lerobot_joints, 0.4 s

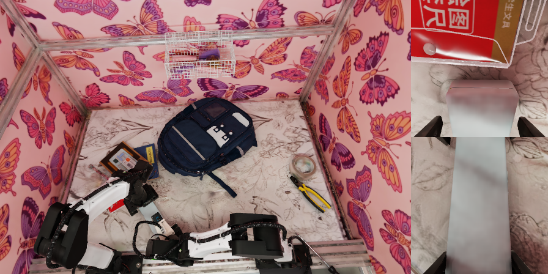R joints 87 113 62 -9 27 47, 99 127 18, 47 42 -78, 56 -82 -10, 61. L joints -23 88 48 -49 0 -58, 217 208 29, 0 0 -100, 56 -83 0, 76. Camera -96 -45 983, 54 -1 -84, -5 -100 -3
{"right_j1.pos": 86.8, "right_j2.pos": 112.7, "right_j3.pos": 62.0, "right_j4.pos": -9.4, "right_j5.pos": 26.8, "right_j6.pos": 47.0, "right_grip.pos": 65, "left_j1.pos": -23.5, "left_j2.pos": 87.9, "left_j3.pos": 47.6, "left_j4.pos": -49.5, "left_j5.pos": -0.4, "left_j6.pos": -58.0, "left_grip.pos": 82}

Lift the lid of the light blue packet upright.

{"right_j1.pos": 86.8, "right_j2.pos": 112.7, "right_j3.pos": 62.0, "right_j4.pos": -9.4, "right_j5.pos": 26.8, "right_j6.pos": 47.0, "right_grip.pos": 62, "left_j1.pos": -23.5, "left_j2.pos": 87.9, "left_j3.pos": 47.6, "left_j4.pos": -49.5, "left_j5.pos": -0.4, "left_j6.pos": -57.8, "left_grip.pos": 68}
